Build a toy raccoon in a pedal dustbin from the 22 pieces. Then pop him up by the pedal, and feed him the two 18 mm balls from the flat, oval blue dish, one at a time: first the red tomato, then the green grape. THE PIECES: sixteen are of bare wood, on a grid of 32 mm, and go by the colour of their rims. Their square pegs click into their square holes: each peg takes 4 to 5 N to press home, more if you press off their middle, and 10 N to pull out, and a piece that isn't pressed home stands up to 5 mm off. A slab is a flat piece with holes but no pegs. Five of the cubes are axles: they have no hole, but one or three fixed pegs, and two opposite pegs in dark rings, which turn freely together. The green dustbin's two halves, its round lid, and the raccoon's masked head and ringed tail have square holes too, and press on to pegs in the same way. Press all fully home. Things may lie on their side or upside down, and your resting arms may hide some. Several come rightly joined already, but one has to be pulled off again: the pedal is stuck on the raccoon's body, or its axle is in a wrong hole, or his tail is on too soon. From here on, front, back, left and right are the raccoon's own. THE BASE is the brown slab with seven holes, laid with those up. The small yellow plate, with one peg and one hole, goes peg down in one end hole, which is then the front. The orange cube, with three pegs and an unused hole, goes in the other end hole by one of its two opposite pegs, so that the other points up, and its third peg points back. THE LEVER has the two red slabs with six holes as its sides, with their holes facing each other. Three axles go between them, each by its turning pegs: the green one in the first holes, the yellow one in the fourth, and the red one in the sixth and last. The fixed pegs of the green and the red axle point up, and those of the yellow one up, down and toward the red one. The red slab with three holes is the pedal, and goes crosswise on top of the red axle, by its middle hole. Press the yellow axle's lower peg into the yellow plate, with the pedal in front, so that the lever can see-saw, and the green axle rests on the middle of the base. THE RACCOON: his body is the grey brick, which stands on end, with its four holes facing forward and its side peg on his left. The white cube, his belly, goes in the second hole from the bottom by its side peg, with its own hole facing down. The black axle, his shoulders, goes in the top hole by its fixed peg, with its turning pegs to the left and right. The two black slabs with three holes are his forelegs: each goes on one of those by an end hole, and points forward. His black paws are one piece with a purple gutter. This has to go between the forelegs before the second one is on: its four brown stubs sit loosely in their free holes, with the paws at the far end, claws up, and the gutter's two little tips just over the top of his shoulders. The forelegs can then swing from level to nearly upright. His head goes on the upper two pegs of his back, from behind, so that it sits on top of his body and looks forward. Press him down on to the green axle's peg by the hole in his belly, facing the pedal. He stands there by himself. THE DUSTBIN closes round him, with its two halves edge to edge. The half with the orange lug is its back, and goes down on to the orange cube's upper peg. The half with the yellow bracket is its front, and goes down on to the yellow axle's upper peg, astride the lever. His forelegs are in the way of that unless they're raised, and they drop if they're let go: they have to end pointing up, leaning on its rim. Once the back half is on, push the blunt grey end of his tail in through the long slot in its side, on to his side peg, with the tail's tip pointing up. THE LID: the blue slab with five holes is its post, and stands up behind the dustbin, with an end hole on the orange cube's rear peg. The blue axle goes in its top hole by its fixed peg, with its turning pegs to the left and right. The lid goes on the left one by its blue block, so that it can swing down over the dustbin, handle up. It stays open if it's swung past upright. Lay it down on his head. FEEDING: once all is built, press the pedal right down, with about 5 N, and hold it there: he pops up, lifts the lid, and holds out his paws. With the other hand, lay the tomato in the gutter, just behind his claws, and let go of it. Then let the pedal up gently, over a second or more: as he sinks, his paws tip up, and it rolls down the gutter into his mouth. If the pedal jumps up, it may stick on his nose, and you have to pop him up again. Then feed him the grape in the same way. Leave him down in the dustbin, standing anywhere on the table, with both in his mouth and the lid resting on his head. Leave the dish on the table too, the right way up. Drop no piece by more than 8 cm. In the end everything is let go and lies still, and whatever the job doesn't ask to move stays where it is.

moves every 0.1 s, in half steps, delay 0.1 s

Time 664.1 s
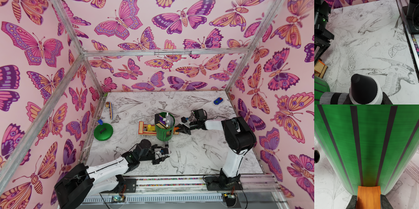C552 R528709363407537499499500600028 L514697318588543518511520403031

L511470501509502489490
L509476501508502491490
L506480500506502494490
L504482501505500494490
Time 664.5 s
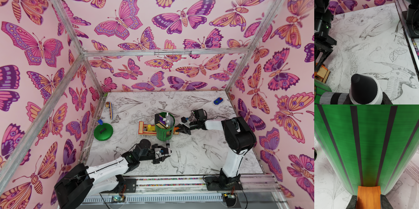C552 R528709363407537499499500600028 L515695318590540519510522403031

L504484501503502495490
L504486501
L504486501
L504486501
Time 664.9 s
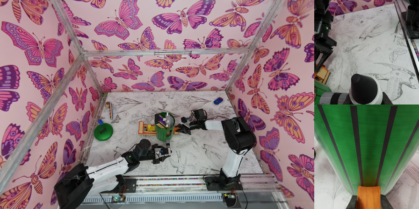C552 R528709363407537499499500600028 L515695318590539518510522403031

L504486501
L505486503
L505486503
L505486503
L505486503
L505486503
L505486503
L505488503
L505488503
L502490501
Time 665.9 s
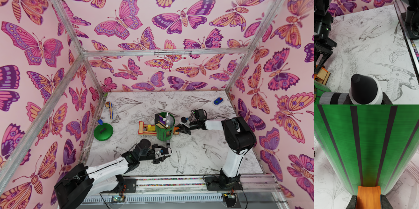C552 R528709363407537499499500600028 L515695318590539518510522403031

L502492501
L502494501
L502494501
L503492510500502500490
L505488517499506502490
L503492524499506504490
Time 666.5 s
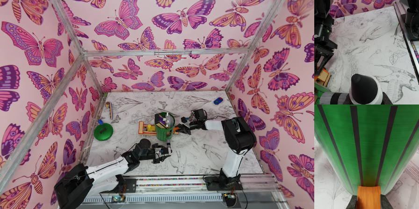C552 R528709363407537499499500600028 L516693319591538518509523403031

L501502523496508507490
L497516518494506508490
L496520516494506508490
L497518518495504506490
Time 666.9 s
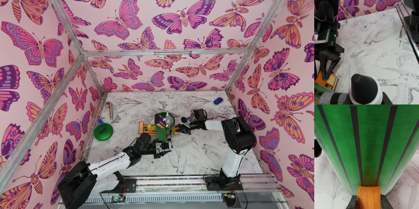C552 R528709363407537499499500600028 L516691324591538517508524403031

L497514518495504506490
L498510513
L497508511
L497512509
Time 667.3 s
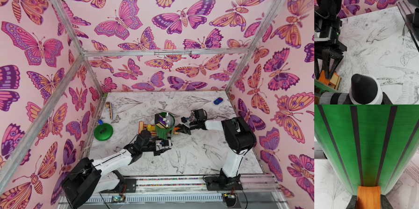C552 R528709363407537499499500600028 L516691327591538516507524403031

L495516512495502504490
L495516512495502504490
L496512514
L499508509
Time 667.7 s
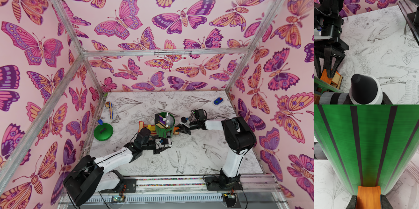C552 R528709363407537499499500600028 L516692330591539515506523403031

L499508504
L499510498
L498510499
L498510499
